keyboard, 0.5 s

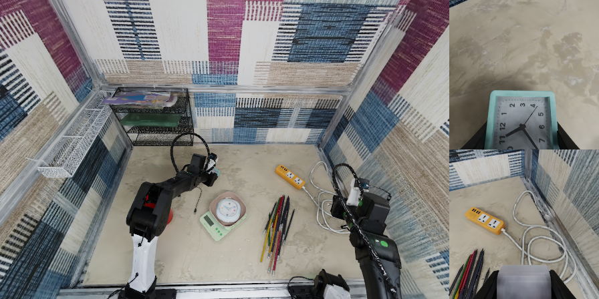R 444 636 339, 27 54 80, 95 0 -32, 50. L -48 828 575, 38 72 57, 84 -1 -55, 55. Camera 872, 2 74 67, 100 -2 0

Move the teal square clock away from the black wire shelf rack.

R> a90 f6 w6 i7 q18 x42 L> f2 w1 x8
